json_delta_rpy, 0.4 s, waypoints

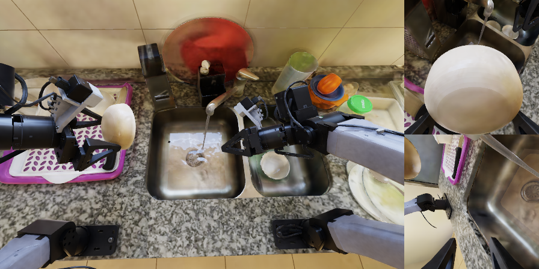R 217 -93 260, -3 88 -48, 33 -44 -83, 41. L 221 190 352, 31 -63 -72, -81 -56 15, 91. Camera 51 -11 710, 42 -2 -91, -3 -100 1

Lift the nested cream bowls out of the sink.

{"right": {"position": {"x": 22.4, "y": -114.3, "z": -84.6}, "rotation": {"roll": -26.8, "pitch": -5.4, "yaw": 17.0}}, "left": {"position": {"x": 5.8, "y": 107.0, "z": -63.6}, "rotation": {"roll": 26.4, "pitch": 14.7, "yaw": 11.1}, "grip": 0.78}}
